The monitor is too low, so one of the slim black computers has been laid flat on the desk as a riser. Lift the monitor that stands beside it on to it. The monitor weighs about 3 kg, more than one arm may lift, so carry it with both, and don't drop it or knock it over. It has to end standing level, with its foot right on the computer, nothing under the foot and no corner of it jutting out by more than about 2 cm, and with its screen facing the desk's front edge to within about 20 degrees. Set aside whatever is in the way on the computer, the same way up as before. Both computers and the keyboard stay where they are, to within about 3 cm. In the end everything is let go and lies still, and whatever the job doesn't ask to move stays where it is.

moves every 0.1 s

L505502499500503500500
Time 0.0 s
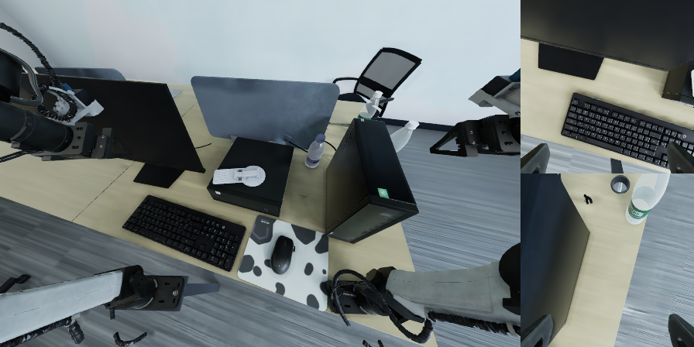C552 R611562314500588548600501500094 L403562317502589546600498500094

L510504498500506500500
L526510495499515501500
L539511493500523502500
L552513489501531502500
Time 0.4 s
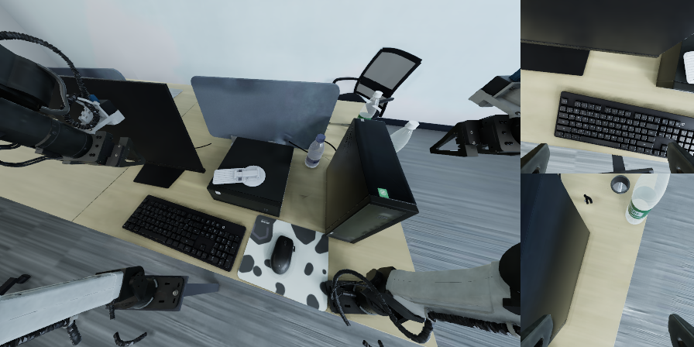C552 R611562314500588548600501500094 L411568316507592540599499485094

L557512488502535502500
L560513488503537501500
L561514490503538501500
L561516494502538500500
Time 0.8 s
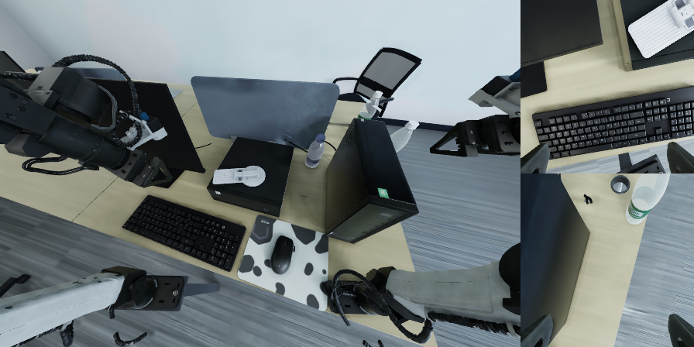C552 R611562314500588548600501500094 L430575312519593532586500449094

L560515498502538500500
L559516506501538500500
L558521512500538500500
L556521520500539500500
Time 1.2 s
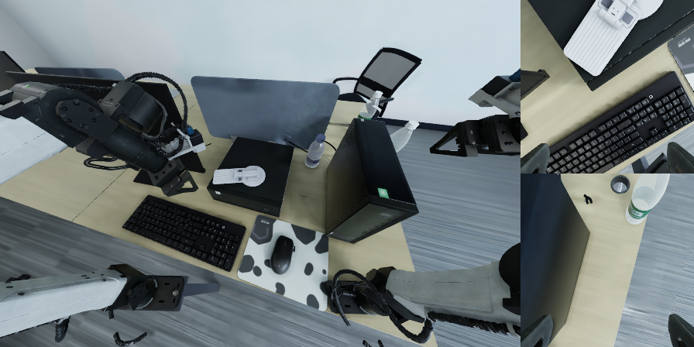C552 R611562314500588548600501500094 L449583312527594519560499420094

L555517527501540499500
L551509537503539498500
L548506543504538497500
L538503540503533497500
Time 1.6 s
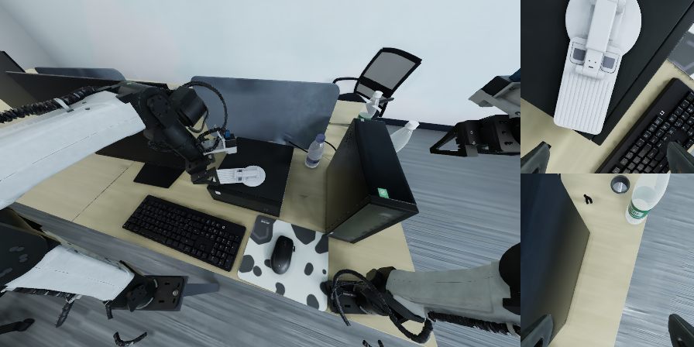C552 R611562314500588548600501500094 L464590326530595508528499404094

L530503533502529497500
L519500518500522498500
L511499505497517499500
L505497495496511499500
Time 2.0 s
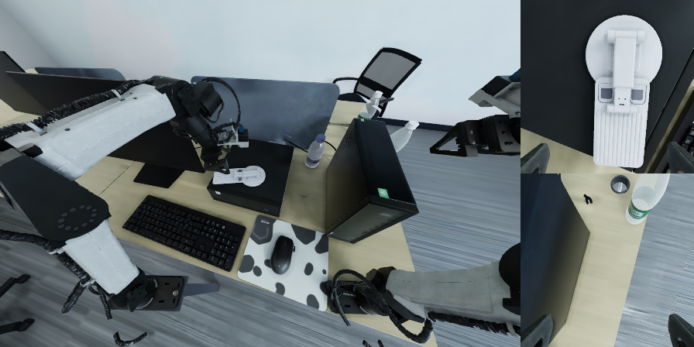C552 R611562314500588548600501500094 L470592336533594507509504400094

L502497491495507499500
L501498489495505499500
L501498490495504499500
L501498491495503499500
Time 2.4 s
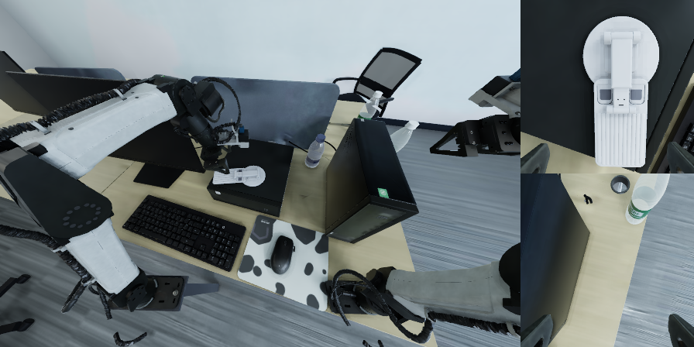C552 R611562314500588548600501500094 L470592336533594505506504400094

L501497491495502499500
L501497491495502499500
L501497491495502499500
L501497491495502499500
L501497492495502499500
L501497492495502499500
L501499493496502499500
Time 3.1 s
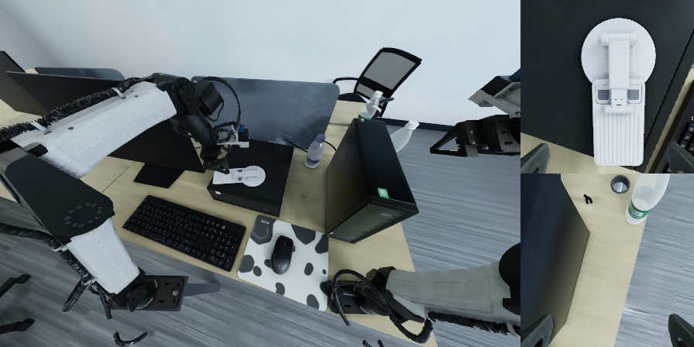C552 R611562314500588548600501500094 L471591335533594504505503400094

L501500492496502499500
L501501493496502499500
L500501493496501500500
L500501493496501500500
L500501493496501500500
L500501494496501500500
L500501494496501500500
L500501494496501500500
L500500494497501500500
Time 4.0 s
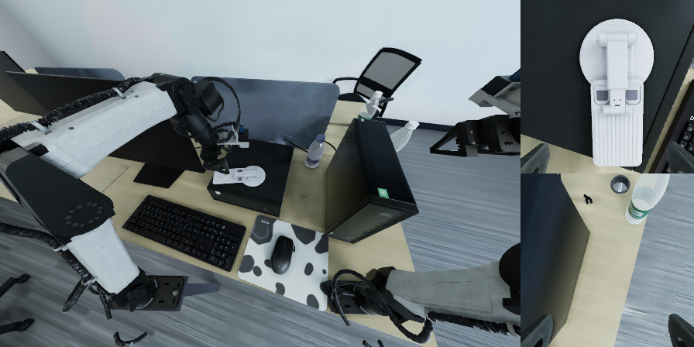C552 R611562314500588548600501500094 L471591335534594504505502400094

L500500494497501500500
L500500495
L500500495
L500500495
L502506495
L504511495
L507524495497500499500
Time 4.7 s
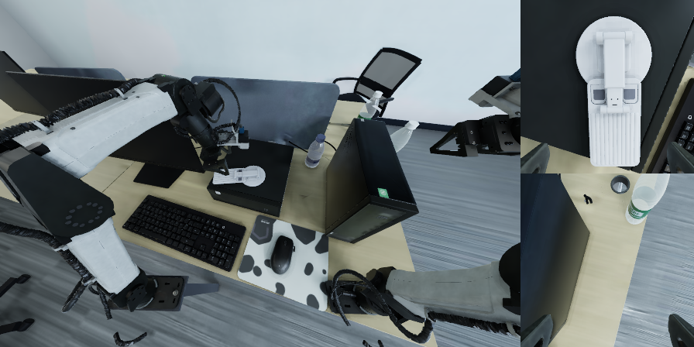C552 R611562314500588548600501500094 L470593334533594501504500400094

L512534496498499499500
L515536499
L517532503502497497500
L516525506503497497500
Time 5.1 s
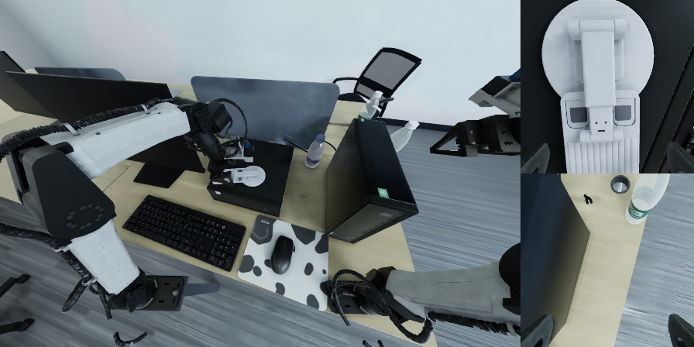C552 R611562314500588548600501500094 L473605331531595498503496400094

L514521506503496497500
L511515506503496498500
L508513504502497498500
L506509504501497499500
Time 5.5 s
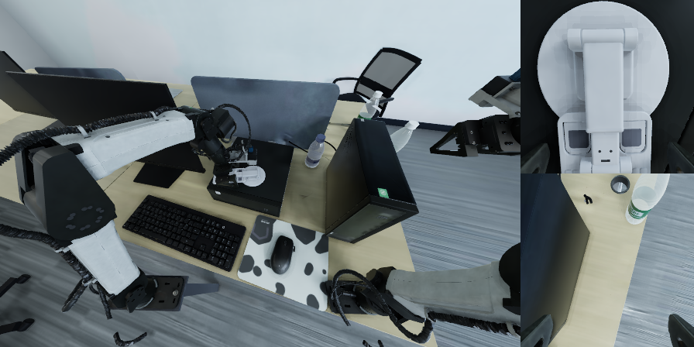C552 R611562314500588548600501500094 L476609332533594500504499400094

L504507503
L503506501
L502506500
L502506500
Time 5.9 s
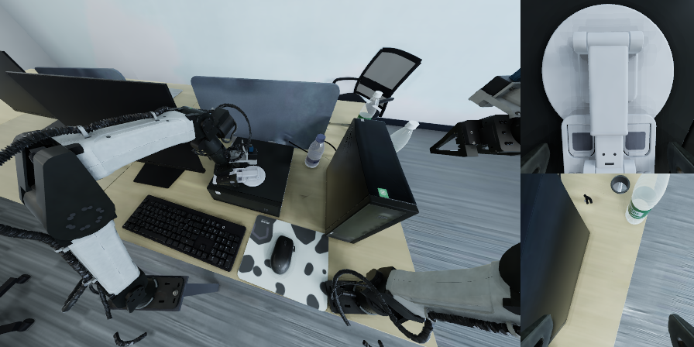C552 R611562314500588548600501500094 L476609333534594501505499400094

L502506500
L502506500
L502506500
L502506500
L502506500
L501506499
L500505499
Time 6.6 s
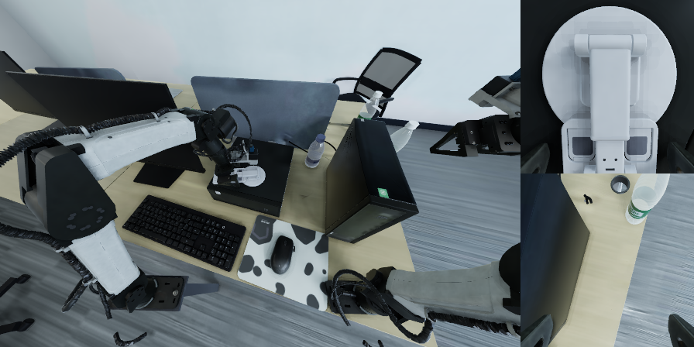C552 R611562314500588548600501500094 L477609333534594502506499400094

L500504499
L499504499
L499504498
L499505498
L499507498
L499508498
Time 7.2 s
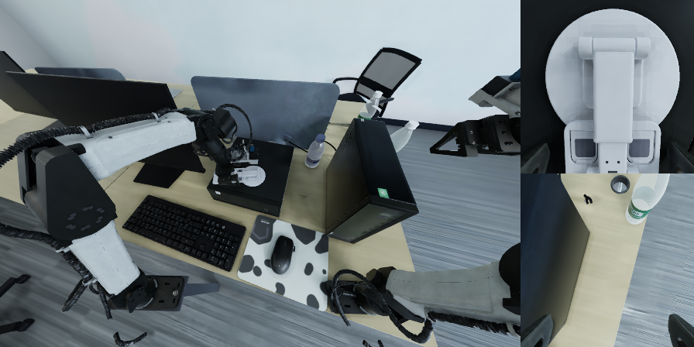C552 R611562314500588548600501500094 L477609333534594502507500400094

L498509498
L498509497
L497509496
L497509496
L497509496
L497509496
L497509496
L497509495
L497509495
L497509496498500501492
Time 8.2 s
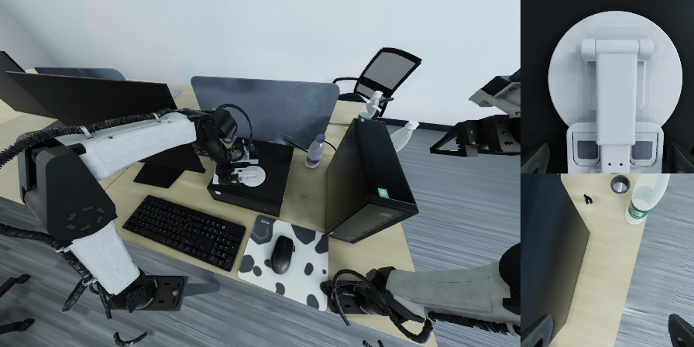C552 R611562314500588548600501500094 L477609334535594503507501400093

L497509496498500501492
L497509495498500502484
L496507495498500502484
L495507495498500502484
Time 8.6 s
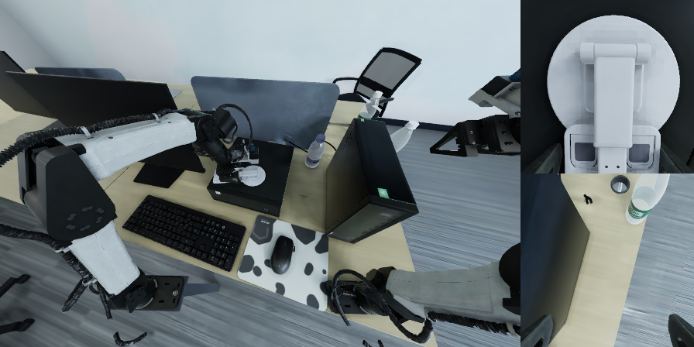C552 R611562314500588548600501500094 L478609334536593503507501400072

L494507495498500503484
L494507495498500503484
L494507495498500503484
L494507495498500503492
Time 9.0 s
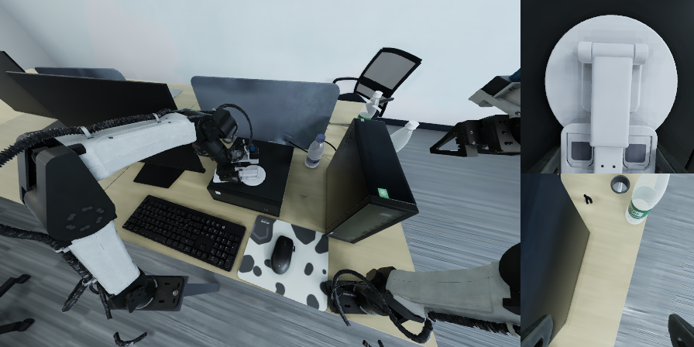C552 R611562314500588548600501500094 L478609334536593503507501400068

L494507495498500503492
L494507495498500503492
L494507495498500503490
L494507495498500503490
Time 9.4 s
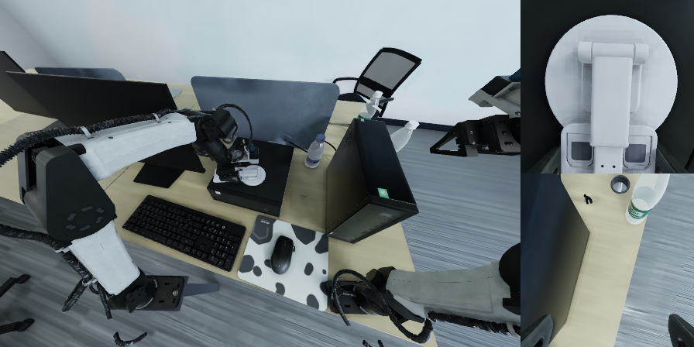C552 R611562314500588548600501500094 L478609334536593503507501400068

L494507495498500503490
L494507495498500503490
L494507495498500503490
L494507495498500503490
L494507495498500503490
L494502495498500503490
L494497495498500503490
L493481494498499503490
L491465493498499503490
L475458477499493502490
